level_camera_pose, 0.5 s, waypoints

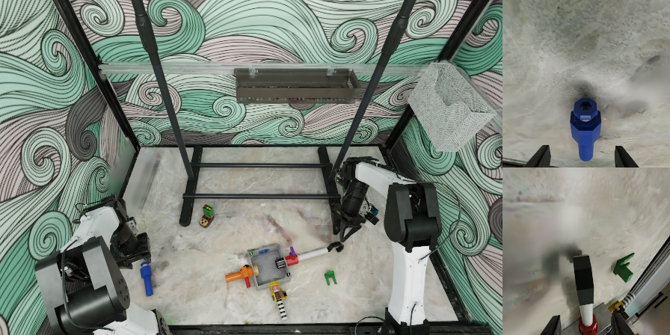R 300 780 348, -24 78 -57, 20 -54 -82, 36. L -336 780 255, 6 99 -15, 92 0 38, 48. Camera 844, 1 78 63, 100 -1 0
R575695337476578443520446418036 L416695314506599485592500538048

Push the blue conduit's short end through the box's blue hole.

L418706312507599484593499537049
